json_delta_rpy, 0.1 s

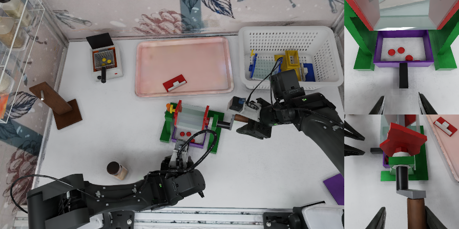R 283 -140 155, 13 59 -80, 97 -24 -1, 50. L 197 48 58, 72 -16 -67, -22 -97 0, 44. Camera -11 7 905, 40 8 -91, 2 -100 -8

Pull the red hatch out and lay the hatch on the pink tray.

{"right": {"position": {"x": -0.9, "y": -2.2, "z": 3.2}}, "left": {"position": {"x": 2.2, "y": -0.6, "z": -2.5}}}
